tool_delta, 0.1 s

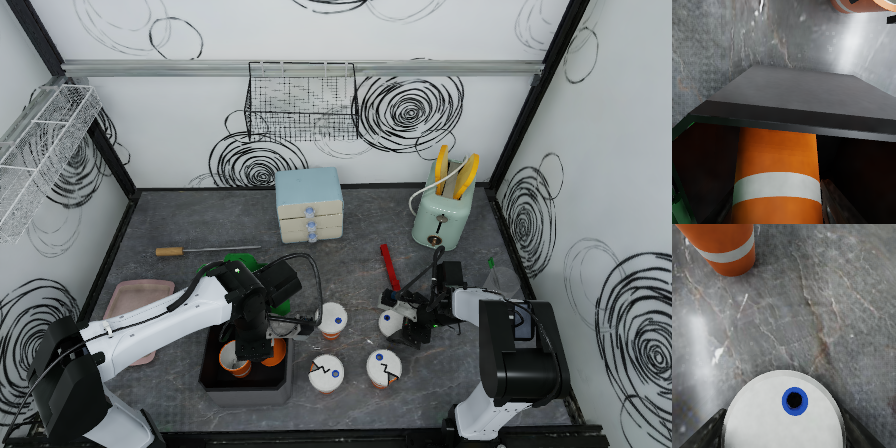R 152 879 409, -62 77 17, 24 -2 97, 74. L -152 778 316, -3 100 3, 12 3 -99, 53. Camera 895, 1 77 63, 100 -1 0

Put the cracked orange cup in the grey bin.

R500498501501500501486 L490509506495494501477
